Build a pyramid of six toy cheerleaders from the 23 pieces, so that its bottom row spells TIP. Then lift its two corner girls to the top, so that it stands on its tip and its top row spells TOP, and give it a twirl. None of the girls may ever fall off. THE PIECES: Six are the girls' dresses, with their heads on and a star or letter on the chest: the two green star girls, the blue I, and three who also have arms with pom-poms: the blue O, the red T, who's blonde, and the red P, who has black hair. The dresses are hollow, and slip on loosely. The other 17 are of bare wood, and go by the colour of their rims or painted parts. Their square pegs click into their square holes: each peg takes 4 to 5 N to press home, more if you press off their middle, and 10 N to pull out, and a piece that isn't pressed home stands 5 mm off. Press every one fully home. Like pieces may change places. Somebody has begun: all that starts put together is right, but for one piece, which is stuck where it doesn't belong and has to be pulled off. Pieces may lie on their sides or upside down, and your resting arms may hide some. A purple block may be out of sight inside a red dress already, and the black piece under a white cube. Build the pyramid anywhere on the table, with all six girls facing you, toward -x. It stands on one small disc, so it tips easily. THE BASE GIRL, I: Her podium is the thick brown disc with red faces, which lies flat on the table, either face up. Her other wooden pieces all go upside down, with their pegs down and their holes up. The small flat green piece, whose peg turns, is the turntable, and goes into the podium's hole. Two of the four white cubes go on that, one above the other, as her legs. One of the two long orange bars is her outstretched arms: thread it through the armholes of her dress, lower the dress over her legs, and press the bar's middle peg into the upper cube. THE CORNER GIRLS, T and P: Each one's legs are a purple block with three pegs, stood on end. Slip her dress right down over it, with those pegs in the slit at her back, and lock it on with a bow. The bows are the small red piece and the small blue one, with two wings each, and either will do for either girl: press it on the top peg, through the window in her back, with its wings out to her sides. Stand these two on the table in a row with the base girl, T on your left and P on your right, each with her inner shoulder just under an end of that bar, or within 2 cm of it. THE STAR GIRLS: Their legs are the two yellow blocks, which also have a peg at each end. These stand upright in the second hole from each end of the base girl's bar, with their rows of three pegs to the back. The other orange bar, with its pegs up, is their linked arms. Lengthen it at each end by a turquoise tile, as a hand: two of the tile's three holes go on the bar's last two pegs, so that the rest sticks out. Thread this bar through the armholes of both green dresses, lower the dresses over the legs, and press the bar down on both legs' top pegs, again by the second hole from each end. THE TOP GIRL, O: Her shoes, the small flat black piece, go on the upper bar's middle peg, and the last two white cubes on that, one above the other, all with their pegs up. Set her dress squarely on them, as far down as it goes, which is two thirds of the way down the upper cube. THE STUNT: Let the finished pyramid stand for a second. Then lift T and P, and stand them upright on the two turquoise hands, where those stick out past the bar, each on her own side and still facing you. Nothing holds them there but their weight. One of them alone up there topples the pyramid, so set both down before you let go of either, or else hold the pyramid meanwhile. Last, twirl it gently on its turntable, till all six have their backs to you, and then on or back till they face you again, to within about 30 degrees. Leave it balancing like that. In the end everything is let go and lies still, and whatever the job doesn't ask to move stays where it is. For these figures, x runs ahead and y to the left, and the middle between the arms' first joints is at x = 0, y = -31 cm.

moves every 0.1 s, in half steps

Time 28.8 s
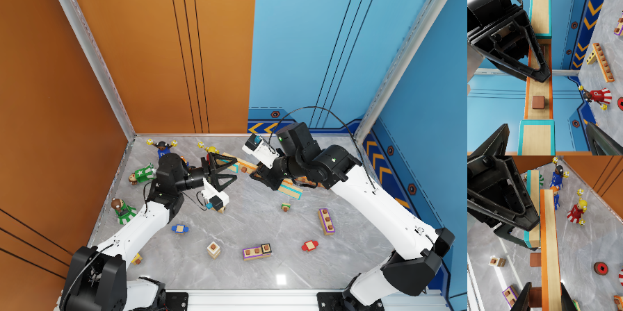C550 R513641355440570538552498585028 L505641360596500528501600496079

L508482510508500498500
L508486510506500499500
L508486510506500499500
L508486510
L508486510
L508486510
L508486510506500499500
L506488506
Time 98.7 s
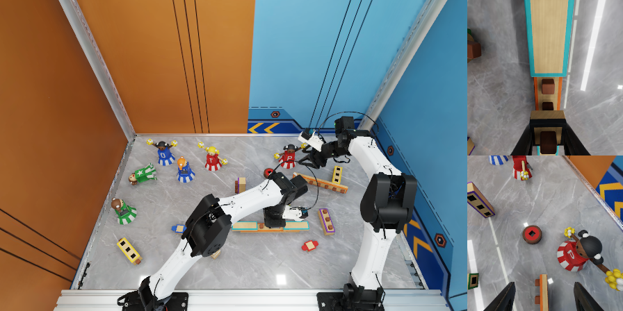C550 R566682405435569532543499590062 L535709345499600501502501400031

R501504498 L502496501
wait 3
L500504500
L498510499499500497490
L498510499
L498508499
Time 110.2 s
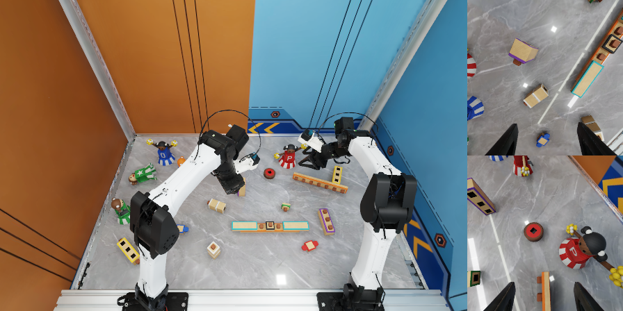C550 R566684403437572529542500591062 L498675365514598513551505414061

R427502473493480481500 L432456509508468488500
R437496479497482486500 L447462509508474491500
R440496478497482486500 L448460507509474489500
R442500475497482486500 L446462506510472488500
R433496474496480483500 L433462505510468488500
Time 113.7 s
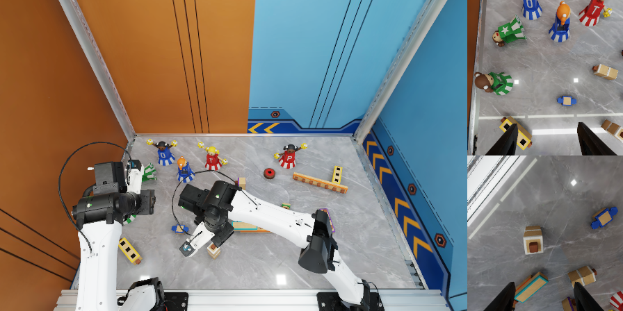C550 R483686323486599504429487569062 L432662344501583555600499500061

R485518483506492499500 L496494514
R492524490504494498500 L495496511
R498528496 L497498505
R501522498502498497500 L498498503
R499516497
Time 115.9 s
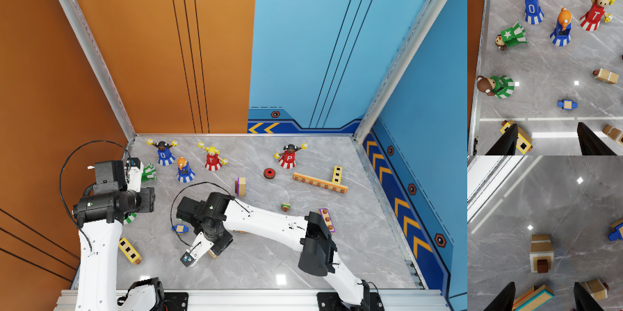C550 R483695320490599503427491567062 L432661346500582557600499501061

R497492501
R497492501
R497492501
R499492502
R499492502
R499492502
R499492502
R499492502
R499492502
R499492502
R499492502
R502510501500498496500
R506528499498498489500
R499544502497498486500
R495562504496498483500
R495576504497498486500
R495576504498498492500
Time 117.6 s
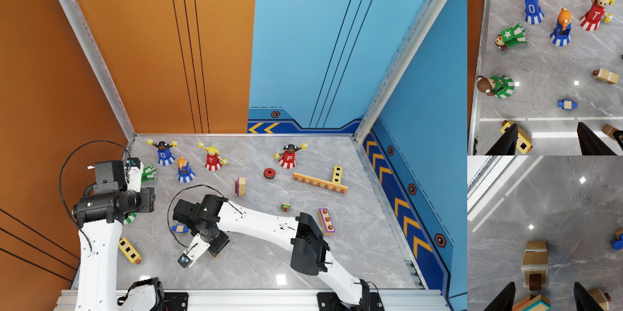C550 R481701321493600502426493566062 L432661346500582557600499501061

R499570502
R499568502
R502554501
R502546501500500496500
R504544500
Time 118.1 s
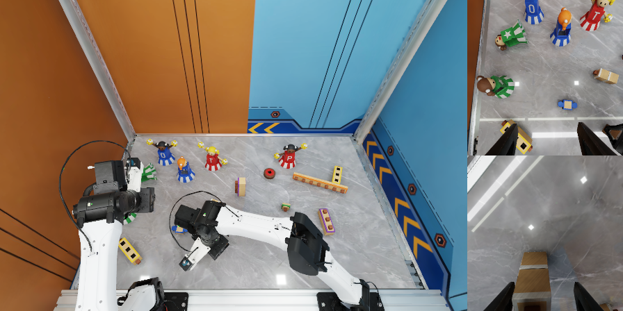C550 R481708321493600503425493566062 L432661346500582557600499501061

R507544500500500493500
R511548498498500492500
R510542499498500492500
R517544496498500489500
R519544496496500488500
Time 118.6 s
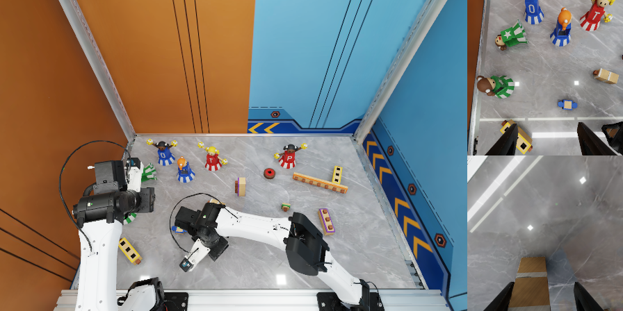C550 R480710321492600503425492566062 L432661346500582557600499501061

R525546494497500486500
R522544495497500486500
R519538496496500488500
R514534497498500489500
R514532497496500491500
R514532497496500491500
R514530497496500491500
R514530497496500491500
R514532497496500491500
R514530497496502491500
R514530497496500491500
R514530497496502491500
R514530497496502491500
R514530497496500491500
R514530497496502491500
R514530497496502491500
R514530497496500491500
R514530497496500491500
R514530497496502491500
R514530497496502491500
R514530497496502491500
R514532497496502491500
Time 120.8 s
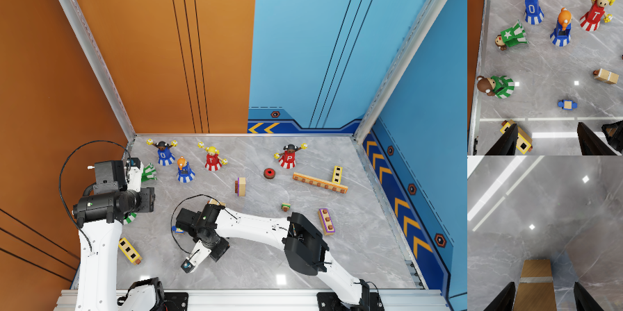C550 R481712321494600502425494566062 L432661346500582557600499501061

R514530497496500491500
R514528497498500492500
R513524499498502492500
R513522499498500492500
R511520498498500492500
R510520499499500494500
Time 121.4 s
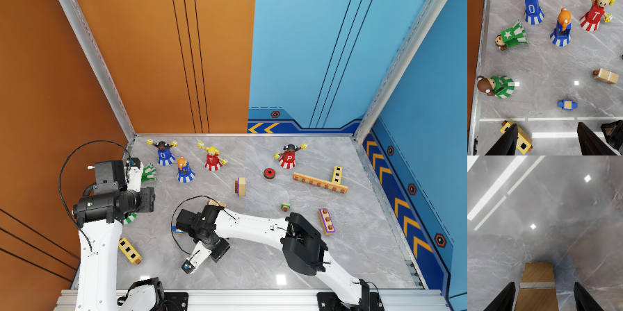C550 R482714321495600502425495566062 L432661346500582557600499501061

R510518499
R508518498
R510516499499502494500
R507514500
R508514498
R507514500
R507514500
R507514500
R507514500
R507512500
R507512500
R507512500
R507512500
R507512500
R507512500
R507512500
R507514500
R507514500
R507512500
R507512500
R507512500
R507512500
R507512500
R507514500
R507512500
R507512500
R507512500
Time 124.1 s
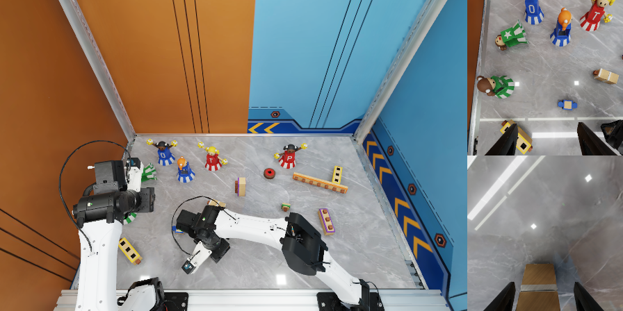C550 R482714321496600501425496566062 L432661346500582557600499501061

R507514500499500494460
R507514500499500494460
R506512502500500496460
R504512500499500497470
R504512500499500497470
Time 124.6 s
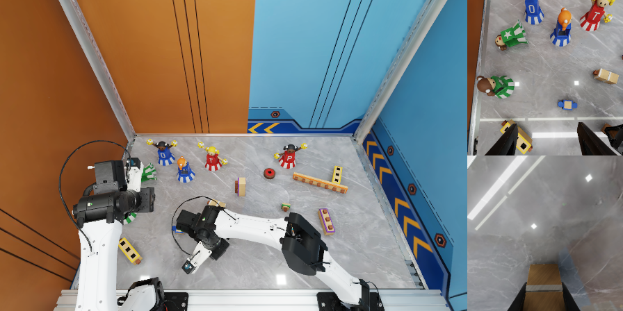C550 R482715321496600501425496566031 L432661346500582557600499501061

R504512500500500496470
R507512500
R507512500
R504512500
R504512500
R504512500
R504512500
R504512500
R504512500
R504512500
R504512500
R504512500
R504512500
R504510500
R503512499
R503512499
R503512499
R503510499
R503510499
R504510500
R503510499
R503510499
R512494496497502493490
R523478493495502490490
R522462495495504490490
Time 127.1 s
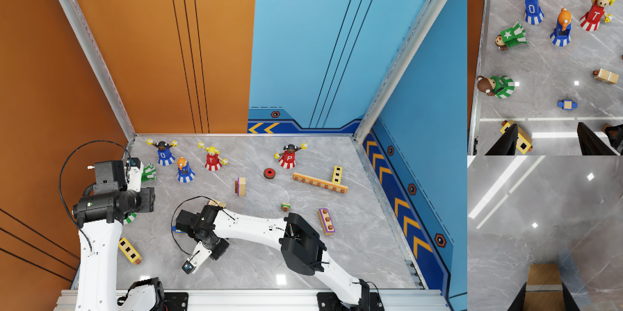C550 R483714320499600501425498566031 L432661346500582557600499501061

R517446499497506493490
R526436507500512500490
R541434514501518503490
R575426520499526502490
R594400527501532506490
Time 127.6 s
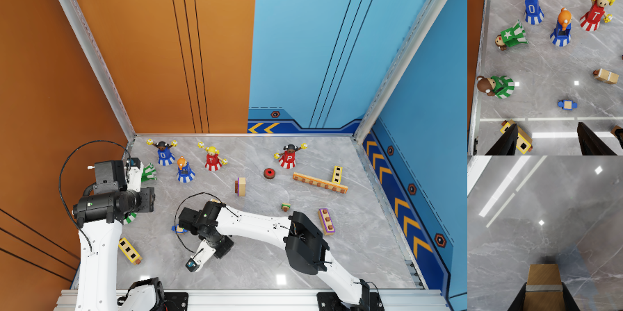C550 R490710321503600499429503571031 L432661346500582557600499501061

R598390529502534508490
R589396524504534509490
R586414514501532506490
R562442506501522503490
R566446509499526502490
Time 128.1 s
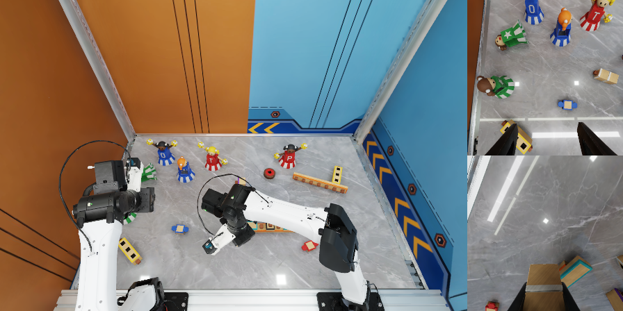C550 R504697325501600500443501582031 L432661346500582557600499501061

R573442511500530504490
R586436514501534506490
R589432524504540509490
R588438530505546510490
R565454520502536508490
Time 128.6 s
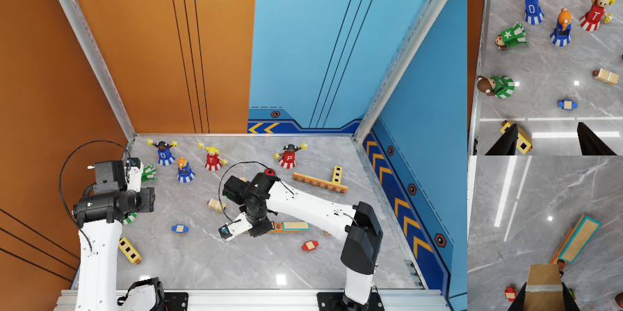C550 R517690330500600501459499591031 L432661346500582557600499501061

R558474528502538508490
R553486536504542509490
R553502551505548510490
R544506561507548512490
R526500548509536513490
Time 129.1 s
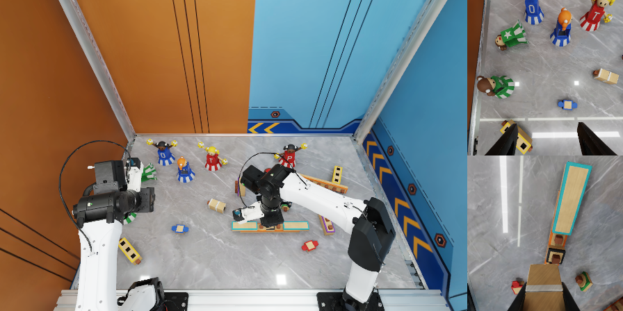C550 R529693340501600500487500599031 L432661346500582557600499501061

R516504539509528513490
R514508530507522512490
R515510529506520509490
R512510522505516508490
R506510513505510508490
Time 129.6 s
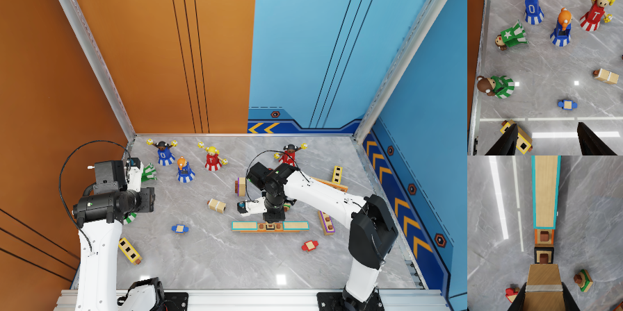C550 R532697344500600502498498600031 L432661346500582557600499501061

R503510507503506507490
R502508504501504506490
R503506502502504504490
R507508500501504503490
R510510495497504501490
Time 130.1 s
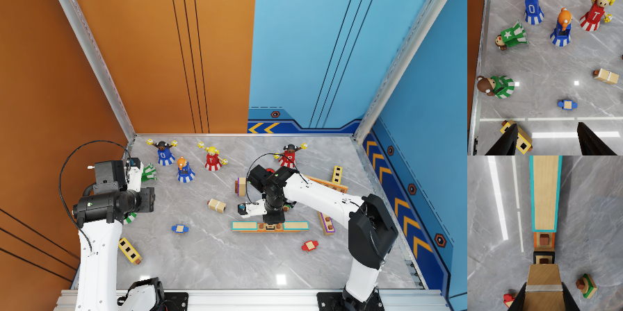C550 R532700344500600502498498600031 L432661346500582557600499501061

R509506496
R507500500
R506498502
R504496500
R504496500
R504496500
R506496502
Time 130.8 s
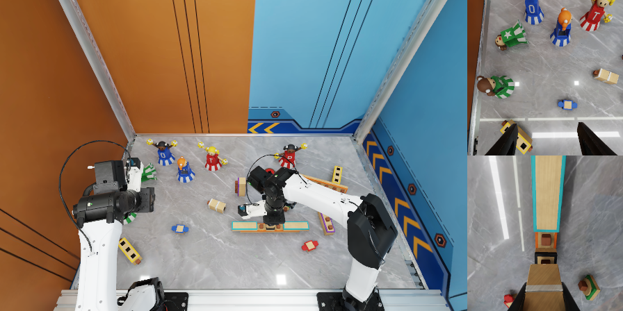C550 R532701344500600501498499600031 L432661346500582557600499501061

R506496502
R504494500
R502494501
R502494501
R502494501
R501492498
R501492498
R501492498
R500492500
R500492500
R498492499
R498492499
R498492499
R498492499
R498492499
R498492499
R498492499
R498492499
R498492499
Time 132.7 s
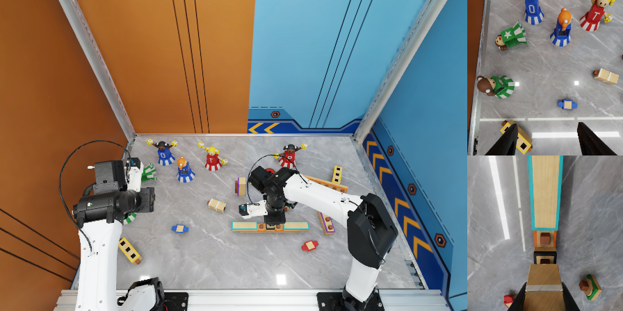C550 R533702344500600501500499600031 L432661346500582557600499501061

R498492499
R498492499
R500492500
R500496500
hold
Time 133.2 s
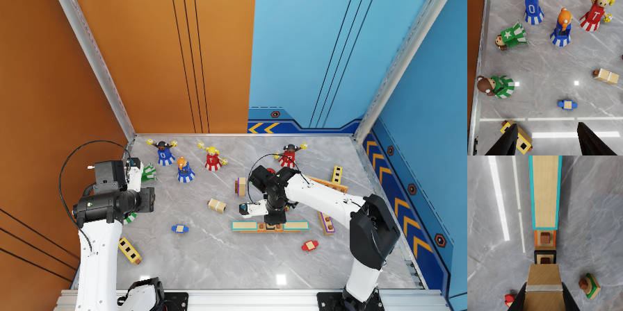C550 R533701344499600501500499600031 L432661346500582557600499501061

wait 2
R502506501
R505512503503502499490
R505512503
R502506504
R498500506
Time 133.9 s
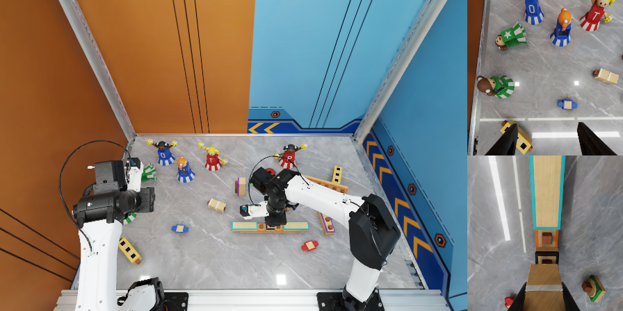C550 R534703344499600501501499600031 L432661346500582557600499501061

R498498506
R500498504
R501498503
hold
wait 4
R503504502
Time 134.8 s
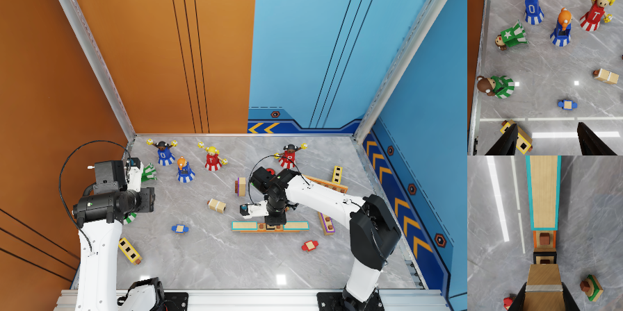C550 R534702344499600502501498600031 L432661346500582557600499501061

R503508502502498497490
R502506501
R501504503
hold
hold
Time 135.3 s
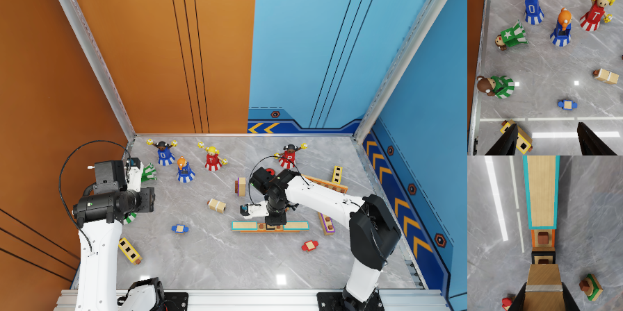C550 R534703344500600503501497600031 L432661346500582557600499501061

hold
hold
R498502499
R497502498
R497502498
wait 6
R497502501497500501490
R497504498
R496504500
R496504500
R496504500
R496504500
R496504500
R497502501
R496502500
hold
R496498500
R496498500
R496498500
R497498501
R496498500
R496498500
R497498501
R497498501
R497498501
hold
hold
hold
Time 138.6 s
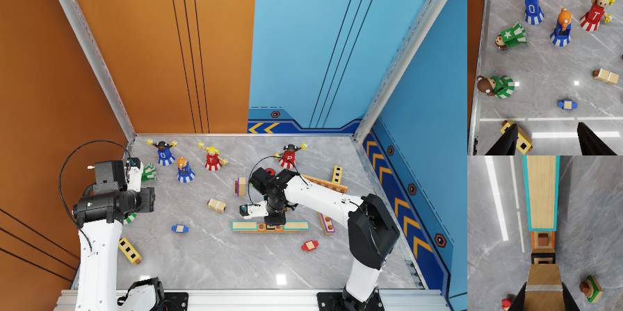C550 R534703345500600503501497600031 L432661346500582557600499501061

hold
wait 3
R499502502
R499504502
R499506502
R500508500
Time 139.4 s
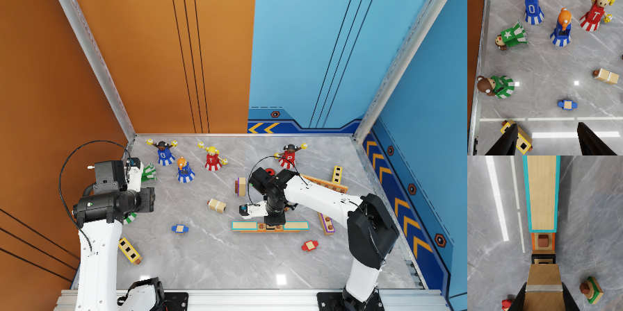C550 R533704345500600502501498600031 L432661346500582557600499501061

R500510500
R500512500
R504514498
R505516496
R505516496
R505516496
R505516496
R505516496
R505516496
R505516496
R505516496
R503516495
R507516493498500496490
R511516490
R515518488496500495490
R516518486494500494490
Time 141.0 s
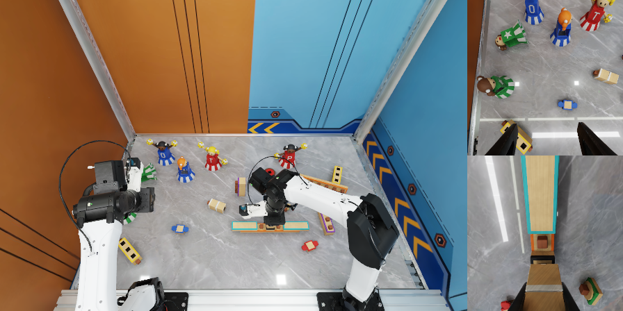C550 R533704345499600503501497600031 L432661346500582557600499501061

R518520483493500493490
R522520481491500492490
R524520477492500490490
R526522474490500489490
R526522474490500489490
R524522477492500490490
R524522477490500489490
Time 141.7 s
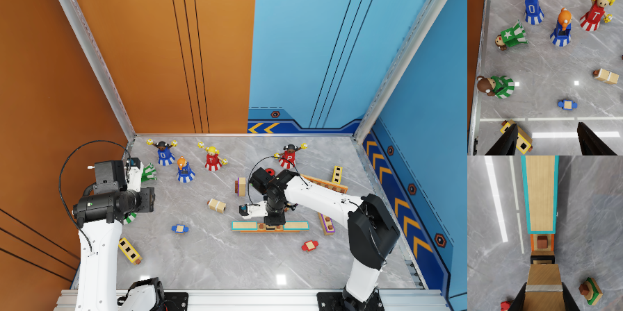C550 R533704345499600503501497600031 L432661346500582557600499501061

R524522477490500489490
R526522478490500489490
R524520477490500489490
R524520477490500489490
R524522477490500489490
R524520477490500489490
R524522477490500489490
R528522475489500488490
R532522473489500488490
R534524469487500487490
R535524468485500486490
R537524464486500484490
R539524461485500483490
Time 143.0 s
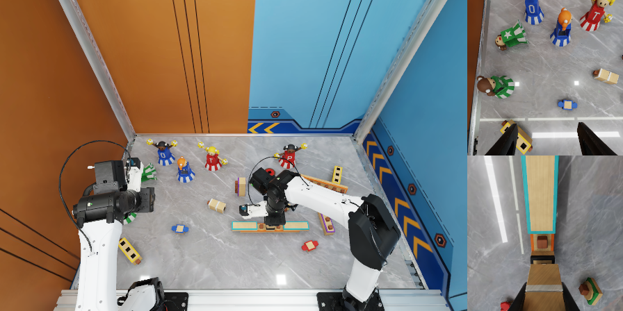C550 R533704345498600504501497600031 L432661346500582557600499501061

R543526459483500482490
R546526458481500481490
R540520464485500483490
R534514469488500485490
R534514469488500485490
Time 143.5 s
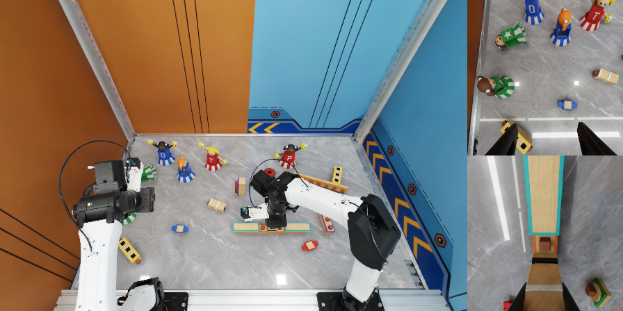C550 R535705343500600501501499600031 L432661346500582557600499501061

R534514469486500484490
R534514469486500484490
R534514469488500485490
R534514469488500485490
R534514469486500484490
R534514469486500484490
R534514469488500485490
R534514469488500485490
R534514469486500484490
R534514469486500484490
R534514469486500484490
R534514469488500485490
R534514469488500485490
R534514469488500485490
R533512471488500485490
R533512471488500485490
R530508472487500487490
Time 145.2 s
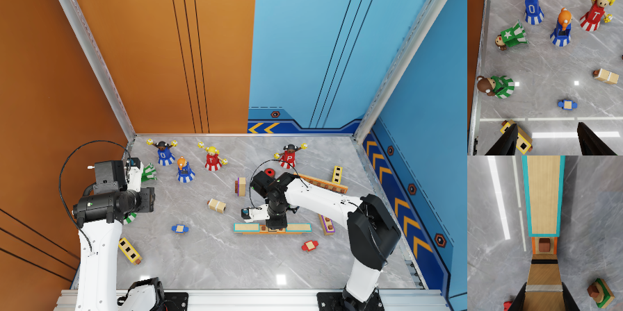C550 R535706343501600501501499600031 L432661346500582557600499501061

R529508473489500488490
R528508475489500488490
R525512476490500489490
R523514479492500490490
R522518481492500490490
R520520484494500491490
R517522485495500492490
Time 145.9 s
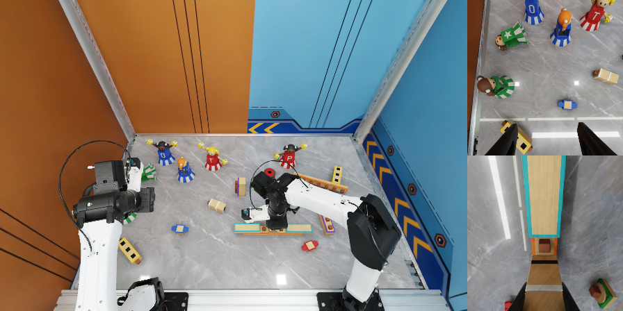C550 R536706342501600501501499600031 L432661346500582557600499501061

R517526485495500492490
R517526487495500492490
R517526487495500492490
R517526487494500491490
R517526487494500491490
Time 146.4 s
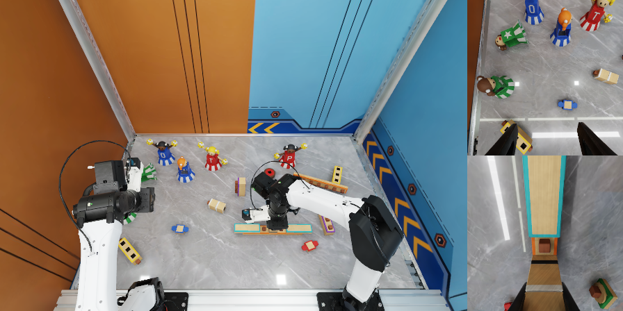C550 R536706342500600501501499600031 L432661346500582557600499501061

R513520491495500492490
R507514497496500495490
R503510499
R500504504497500498490
R498504503
R498506503
R498506503
R498506503
R498506503
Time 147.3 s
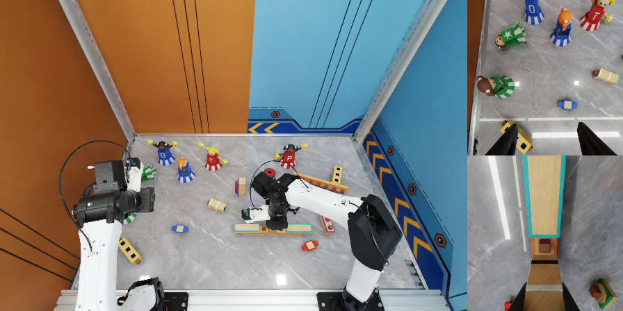C550 R536706342501600501501499600031 L432661346500582557600499501061

R498506503
R499506502
R499506502
R499506502
R497500505502500501490
R495496508
R494492510505500503490
R492488512505500503490
R492490512507500504490
R492490512507500504490
R492490512507500504490
R492490512507500504490
R492490512505500503490
R492490512505500503490
R492490512505500503490
R492490512505500503490
R492490512505500503490
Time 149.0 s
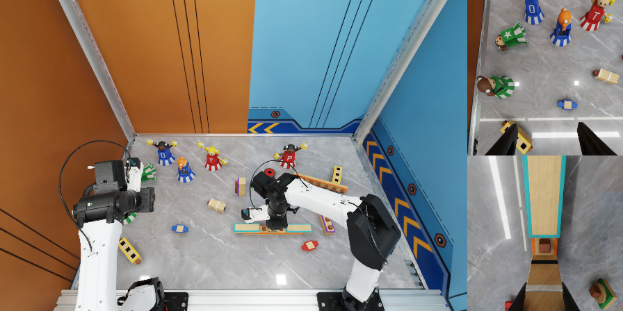C550 R536706342501600500501500600031 L432661346500582557600499501061

R492490512505500503490
R494490510505500503490
R496494507
R498496506
R498496506
R500496504
R500496504
R500496504
R500496504
R500496504
R500496504
R500496504
R498496503
R499496502
R499496502
R499496502
R502506497499500497490
R504516493498500492490
